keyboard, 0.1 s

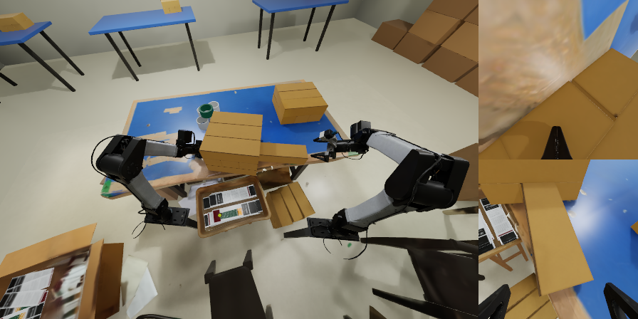R 373 572 415, -74 57 35, 35 -12 93, 95. L -203 675 498, 62 64 45, 12 -65 75, 0. Camera 717, -3 85 52, 100 3 0

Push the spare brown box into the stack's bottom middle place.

R> a3 f4 w1 i1 q1
